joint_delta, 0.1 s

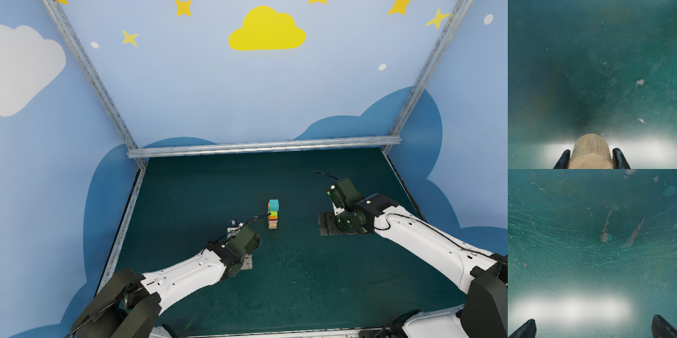R joints 25 86 61 -47 8 24, 306 -194 122, 34 -1 -94, -2 -100 0, 92. L joints -44 88 44 -27 -17 -40, 256 129 49, 43 -1 -90, 0 -100 0, 28. Camera -45 65 832, 65 -1 -76, -5 -100 -3

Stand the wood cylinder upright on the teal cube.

R500500500500500500501 L504525681355503507472
